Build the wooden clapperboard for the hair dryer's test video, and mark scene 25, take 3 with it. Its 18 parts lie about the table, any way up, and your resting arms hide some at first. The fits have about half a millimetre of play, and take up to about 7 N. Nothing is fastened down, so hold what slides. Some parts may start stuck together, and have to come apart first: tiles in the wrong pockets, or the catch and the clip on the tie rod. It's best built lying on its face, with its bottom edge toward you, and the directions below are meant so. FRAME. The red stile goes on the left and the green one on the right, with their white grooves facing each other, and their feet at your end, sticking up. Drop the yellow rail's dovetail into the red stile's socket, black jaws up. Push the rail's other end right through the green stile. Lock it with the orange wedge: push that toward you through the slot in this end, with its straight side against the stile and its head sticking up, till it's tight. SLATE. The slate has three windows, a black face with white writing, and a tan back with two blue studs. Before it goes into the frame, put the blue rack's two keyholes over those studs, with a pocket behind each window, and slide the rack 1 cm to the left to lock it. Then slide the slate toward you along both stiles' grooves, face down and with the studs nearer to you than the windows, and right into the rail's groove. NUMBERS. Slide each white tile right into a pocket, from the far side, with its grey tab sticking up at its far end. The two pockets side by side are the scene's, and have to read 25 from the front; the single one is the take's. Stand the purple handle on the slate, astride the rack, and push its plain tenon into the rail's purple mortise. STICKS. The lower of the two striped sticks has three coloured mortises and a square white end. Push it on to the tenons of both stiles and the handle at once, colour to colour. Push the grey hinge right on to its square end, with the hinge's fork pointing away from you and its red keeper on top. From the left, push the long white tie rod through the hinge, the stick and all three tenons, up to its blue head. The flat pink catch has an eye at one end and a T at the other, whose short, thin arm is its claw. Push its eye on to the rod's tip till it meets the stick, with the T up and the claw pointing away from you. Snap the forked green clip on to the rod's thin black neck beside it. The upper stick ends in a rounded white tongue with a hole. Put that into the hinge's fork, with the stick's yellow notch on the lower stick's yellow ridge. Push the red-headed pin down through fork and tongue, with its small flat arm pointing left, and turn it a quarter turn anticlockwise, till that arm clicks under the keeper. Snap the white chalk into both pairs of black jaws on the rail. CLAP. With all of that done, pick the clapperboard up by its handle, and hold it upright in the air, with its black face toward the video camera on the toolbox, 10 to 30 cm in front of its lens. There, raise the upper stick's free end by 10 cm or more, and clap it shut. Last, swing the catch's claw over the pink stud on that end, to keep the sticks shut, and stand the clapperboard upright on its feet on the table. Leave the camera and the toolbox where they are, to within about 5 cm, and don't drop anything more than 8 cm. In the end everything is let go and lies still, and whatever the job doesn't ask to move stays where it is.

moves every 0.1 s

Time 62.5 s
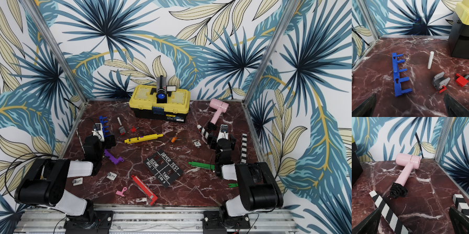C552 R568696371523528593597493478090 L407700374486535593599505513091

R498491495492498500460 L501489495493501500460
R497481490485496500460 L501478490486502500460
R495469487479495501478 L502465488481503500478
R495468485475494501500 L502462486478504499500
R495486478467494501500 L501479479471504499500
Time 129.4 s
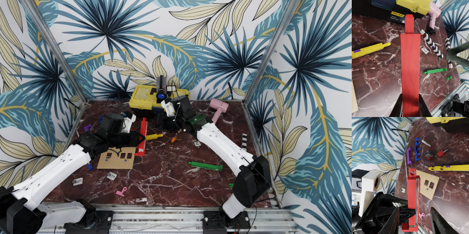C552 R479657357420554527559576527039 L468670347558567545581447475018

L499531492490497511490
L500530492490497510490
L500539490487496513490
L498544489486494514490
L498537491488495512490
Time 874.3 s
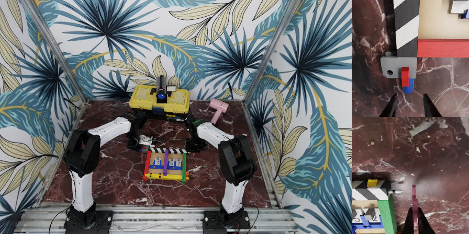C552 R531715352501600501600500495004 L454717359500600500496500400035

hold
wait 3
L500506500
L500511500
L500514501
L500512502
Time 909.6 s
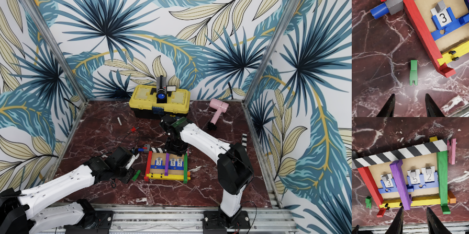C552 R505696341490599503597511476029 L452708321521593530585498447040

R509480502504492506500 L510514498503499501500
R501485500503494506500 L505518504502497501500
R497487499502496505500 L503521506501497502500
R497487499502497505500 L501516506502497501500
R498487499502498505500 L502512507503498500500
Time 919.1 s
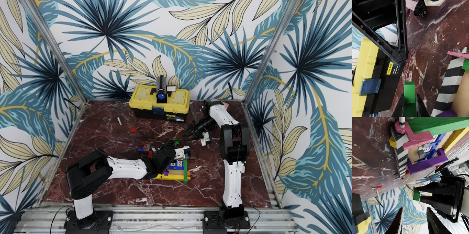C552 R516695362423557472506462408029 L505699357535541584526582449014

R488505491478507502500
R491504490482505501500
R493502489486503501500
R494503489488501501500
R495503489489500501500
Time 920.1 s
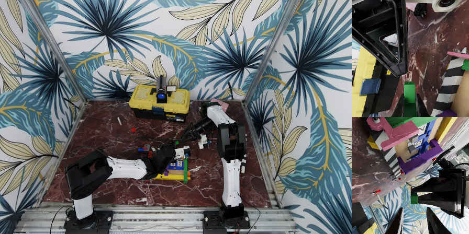C552 R513695360420550467502447415029 L505699357536541584526582449014

R501502498
R501502499
R501503499
R501502499
hold
hold
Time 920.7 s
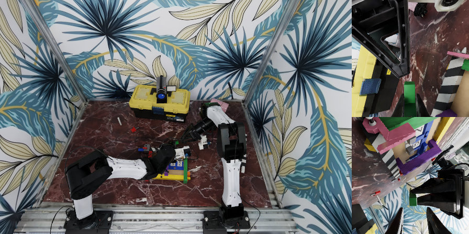C552 R513696359420550466502446416029 L505699357536541584526582449014

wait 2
R496503500
R493505498
R491506498
R492503500
R492500502
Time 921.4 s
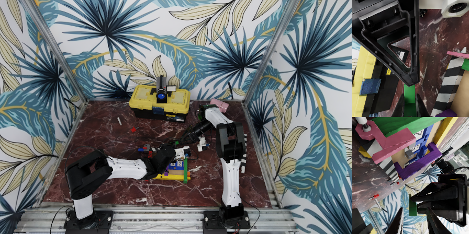C552 R511698357421549464503445417029 L505699357535541584526582449014

R492499502
R491500501
R489499501502500500500
R491496502
R494494503503501500500
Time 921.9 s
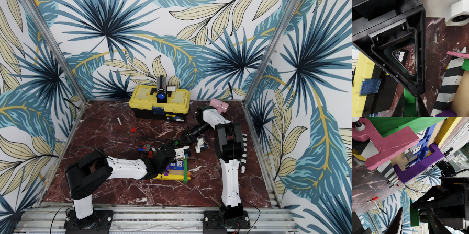C552 R509700356421550463504444417029 L505699357535541584526582449014

R497494504503501500500
R498494504503502500500
R498493503503501500500
R498493503503501500471
R498492503503501501471
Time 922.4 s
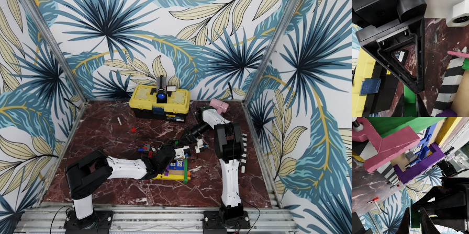C552 R508701357421550464503444417011 L505699357535541584526582449014

R498492503503501501489
R500493503503501500490
R500493503503500500490
R500494503503500501490
R499496503 L501503499
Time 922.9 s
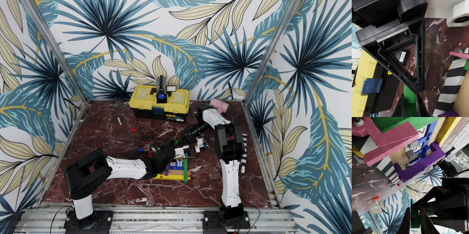C552 R508700357421551465502445416010 L505698358535540584527582450014

R499497502 L501503499
R499497502 L501503499
R499497502 L501503499
R499497502 L501503499
R499497502 L501503499
R499497502 L501503499
R499497502 L500503499
R499497502 L501503499
R500498501 L501503499
R500498501 L501504499
L501504499
L501504499
L501504499
L501504498499501501516
L501504498499501501516
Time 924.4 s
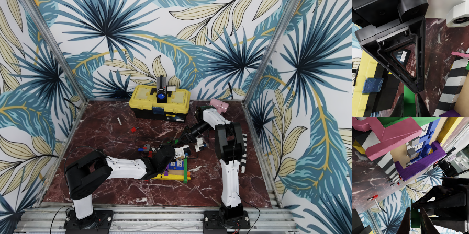C552 R508699357421551465503447415010 L505698358535540585526582450023

L500503497499501501513
R500502499 L499500498
R500502499 L497497493
R500502499 L494495487
R501502499 L491492480
R501502500 L489489476
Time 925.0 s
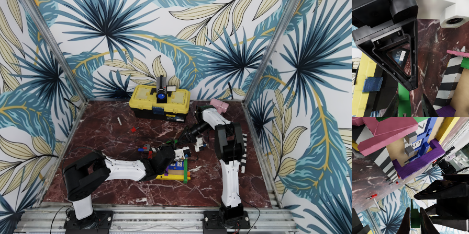C552 R508698357421550465504446416010 L504698355535541584526582450030

R501503501 L489489477
R501504501 L491491485
R503505498498500497490 L489483495502496497500
R503505497498500497490 L489478499503495495500
R503505497497500497490 L488475500504495494500
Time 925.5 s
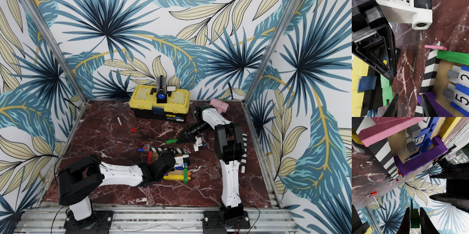C552 R507698358419549466504448415010 L503700346537547580519581444030

R503505497498500497490 L488474500504495494500
R503505497498500497490 L488475500505495494500
R503505497498499497490 L488476500505494494500
R502504497 L489477501505494494500
R502503497 L490478504505494495500
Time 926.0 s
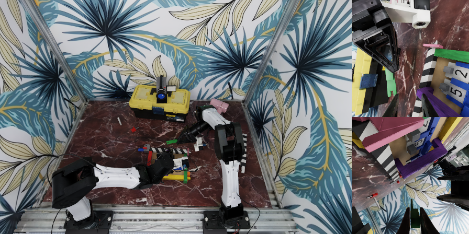C552 R507698358421550466503448415010 L502698343537547580519581444030

R501502498 L490478506505495494500
R500502498 L490479508505495494500
L491479508505495494500
L493478509505495494500
L493478509505495494500
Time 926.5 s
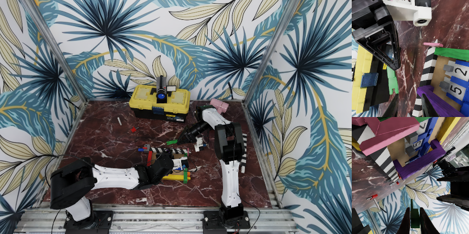C552 R508698357421551465503447416010 L501697343537546581520581445030

L494480508504495494500
L497486505503497495500
L498493504502498497500
L498498503
L499500502
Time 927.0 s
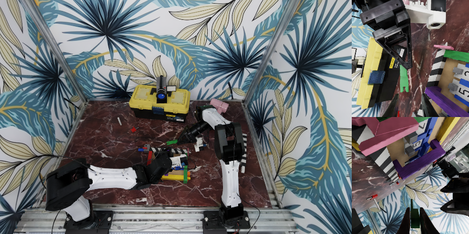C552 R508698357421550465503446416010 L501693344536542583525582448030

hold
hold
hold
hold
hold
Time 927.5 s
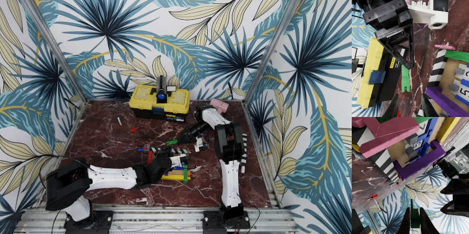C552 R508699357421550465503446416010 L500693344536541584526582449030

hold
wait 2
R503499501505497499490 L486497502497499501500
R505498501510494498490 L472493505494497501500
R506498500513493497490 L464490505492497502500
R507498499515491496490 L460490504490497502500
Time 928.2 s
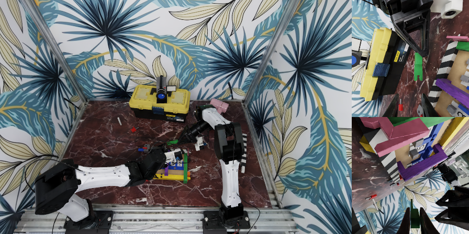C552 R509700357423554465506452413010 L492688348533543584530580448030

R509495499517490495490 L460496500487498503500
R509493500518490496490 L461503498486499504500
R509489501520490496490 L460504496485499504500
R509486502521489496490 L459504494484498504500
R509486502521490496490 L461504493483498504500
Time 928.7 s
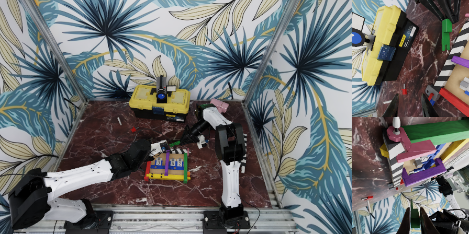C552 R512700357430563465515465408010 L476682351527552581534573441030

R508488502521489496490 L461501492483497503500
R508489502521488496490 L462496493483496501500
R507490501521488496490 L464491493484496500500
R508490501522486495490 L478493493488498500500
R508490501524484494490 L492499491491501500500
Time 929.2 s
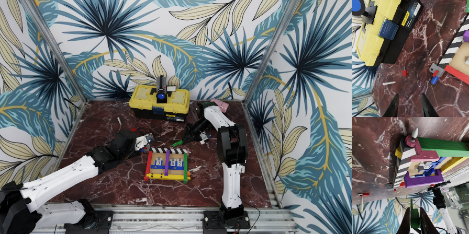C552 R515699358438572469526482405010 L461679351520563575539565435030

R509490501526482493490 L501505491493503501500
R509491501526481493490 L503504493495503501500
R510491501526481492490 L503500495497502500500
R511491502526481492490 L503499496497502500500
R511491503526481491490 L503498498
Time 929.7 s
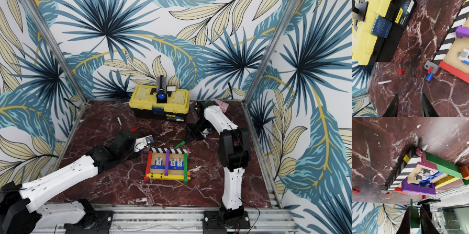C552 R519698357450583476545501411010 L461681349521567571537562431030

R511491504527480491490 L503497499
R510491505527480491490
R510491505526480491490
R511490507526480490490
R511490508526479490490
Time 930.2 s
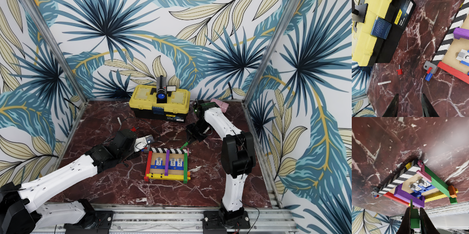C552 R523697356463592486565515425010 L461680349522568570537561430030

R511490508526479489490
R511489508525479489490
R511489509525480489490
R511488510525480488490
R511488510525480488490
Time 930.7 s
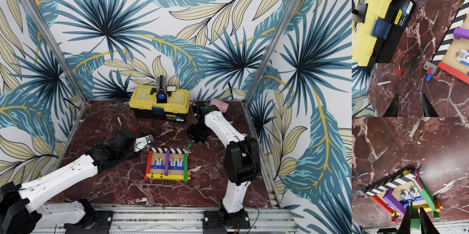C552 R527696356477597498583519447010 L461680349522568570537561430030

R510487511526480487490
R510487512525480487490
R510486513525480487490
R510486514525480486490
R511486514525481486490
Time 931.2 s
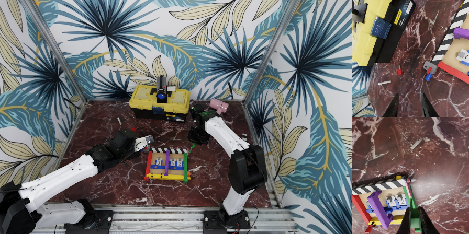C552 R531695355490599513595513473010 L461680349522568570537561430030

R510485514525481485490
R510484515525481485490
R504493516523485488490
R498502516520489491490
R493509516516493495490
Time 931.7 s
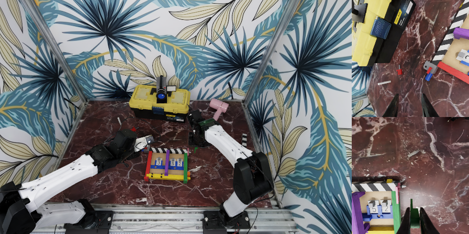C552 R533698355501596526600500494010 L461680349522568570537561430030

R491508517514496498490
R490504518513499500490
R492500516511500500490
R492502514509500500490
R494504512508501500490
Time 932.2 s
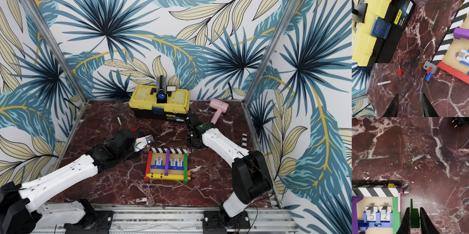C552 R531701356501595531600499498011 L461680349522568570537561430030

R494506511507501500490
R494506510507501500490
R493505510508501501490
R493505510508501501490
R494502510507502501490
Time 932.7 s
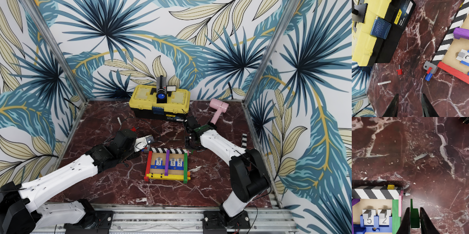C552 R530705356502595531600499499010 L461680349522568570537561430030

R495499511507502501490
R496497510507502501490
R497496510508502501490
R497495510508502501490
R497496510507502501490
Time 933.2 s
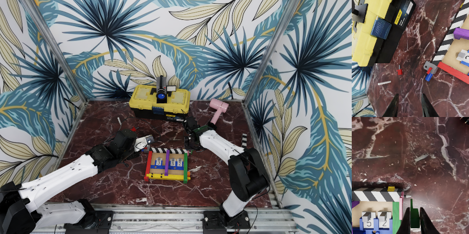C552 R529706357502595532600498499010 L461680349522568570537561430030

R497495508506502501490
R498495507505502501490
R499496504504501501490
R500497502
R500496500
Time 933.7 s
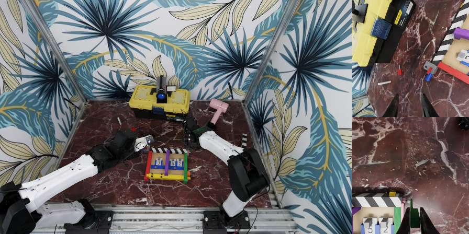C552 R529706359502593536600499497010 L461680349522568570537561430030

R500495500
R500495500
R500498500
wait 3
R498503499
R496505499
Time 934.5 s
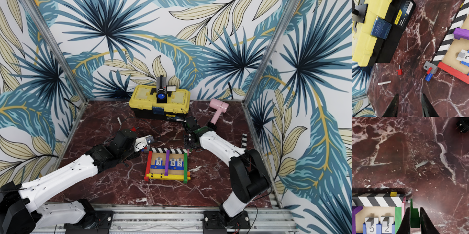C552 R529704359501593538600500497010 L461680349522568570537561430030

R495506499
R494508499499501499490
R494510500
R495511500
R497511500
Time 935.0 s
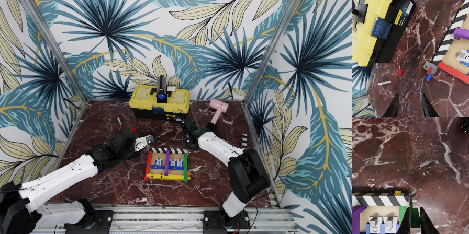C552 R526705359501592539600500497010 L461680349522568570537561430030

R499510500
R500509500
R501509500
R501510500
R500508500
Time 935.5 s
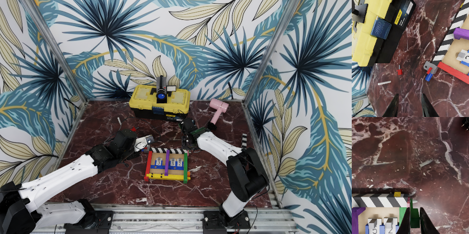C552 R526706359502593538600499496010 L461680349522568570537561430030

R500505500
hold
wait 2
R500502500
R500504500
R500506500
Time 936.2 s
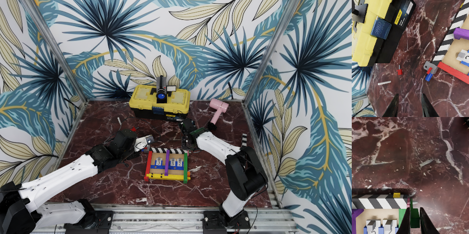C552 R526708359502593537600499496010 L461680349522568570537561430030

R500507500
R500507500
R500506500
R500505500
R501503500
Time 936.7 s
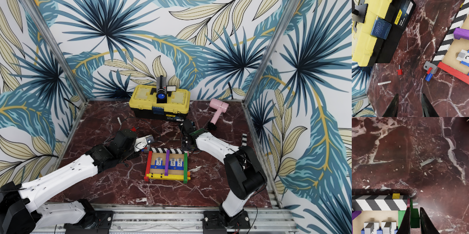C552 R526709359503593537600499496010 L461680349522568570537561430030

R501503500
R501502500
hold
hold
hold
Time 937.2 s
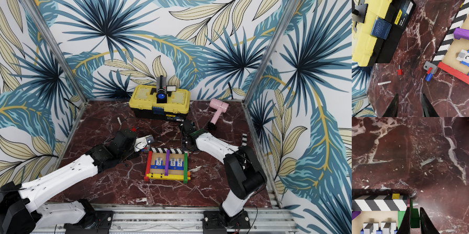C552 R526710359502593537600499496010 L461680349522568570537561430030

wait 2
R500502500
R500504500
R500506501
R500508501
R500507501
R500504501
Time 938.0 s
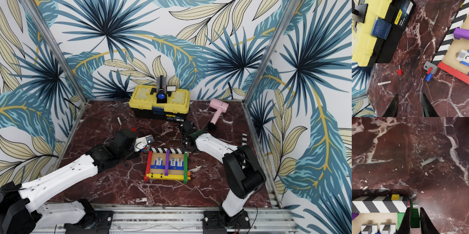C552 R526711359503593537600499496010 L461680349522568570537561430030

R500503500
R500503500
R500503500
R500502500
R500503500
R500502500
R500502500
R500502500
R500502500
R500502500
R500502500
R500502499504500500490
R500501497508500499490
R500500496512500499490
R500500495513501499490
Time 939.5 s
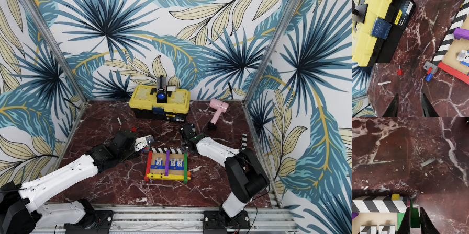C552 R526711358502589545600499497010 L461680349522568570537561430030

R500499496514501500490
R500499496514501500490
R500499497510501500540
R501499499505501500540
R500497499502501500529
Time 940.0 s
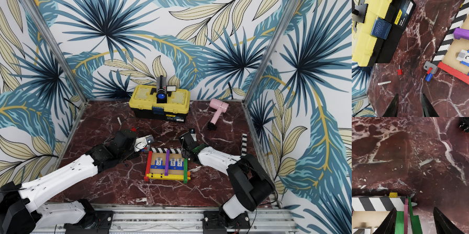C552 R527713356504583555600498497048 L461680349522568570537561430030

R498490501
R497485499
R497482495
R497476491
R498469487
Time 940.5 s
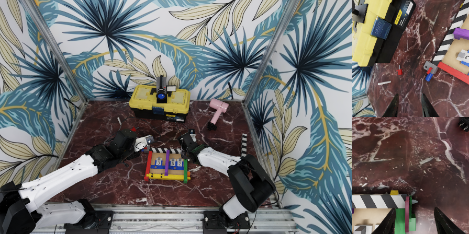C552 R526712354504583555600497497050 L461680349522568570537561430030

R499464486
R500463485
R500470490
R499476495
R499482498
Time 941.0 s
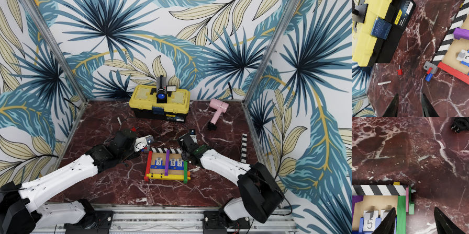C552 R526706350504583555600497497050 L461680349522568570537561430030

R499483500
R498482501503501502500
R497481502503501502500
R497483502503500502500
R498488502
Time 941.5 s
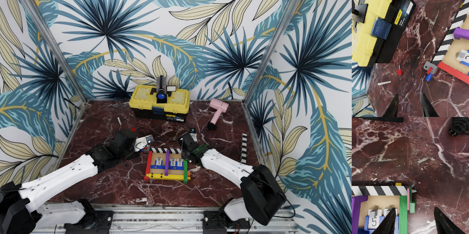C552 R526702350503582557600499496050 L461680349522568570537561430030

R500496500
hold
hold
hold
hold
R514501503496501497506
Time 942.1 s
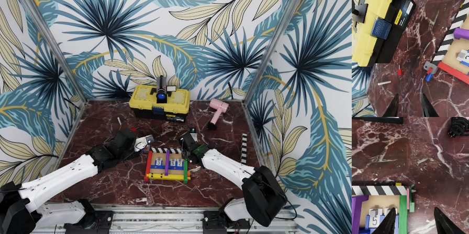C552 R526702350504582557600498496051 L461680349522568570537561430030

R529503506491503495506
R541504507487504492500
R532507504488502494500
R530513499485499494500
R533515498482499494500
